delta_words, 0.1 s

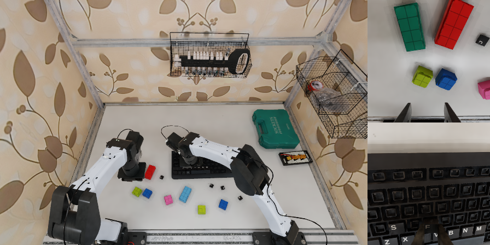R 35 873 450, 14 97 22, 99 -15 0, 14. L -209 802 341, 0 100 -2, 100 0 0, 36. Camera 905, -1 78 63, 100 1 0

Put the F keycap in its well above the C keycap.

R right 1 down 1 near 1 tipnear 1 close 6 L right 0 tipaway 0 close 1
